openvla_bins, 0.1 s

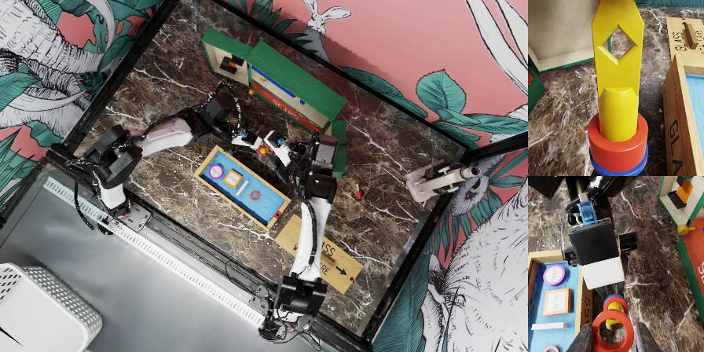R 24 -66 1040, -64 -39 66, 64 -75 18, 29. L -18 -78 1147, 81 46 37, -45 89 -11, 15. Camera 1229, 0 -12 -99

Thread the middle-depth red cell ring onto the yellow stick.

128 128 128 128 128 128 69 128 128 128 128 128 128 0
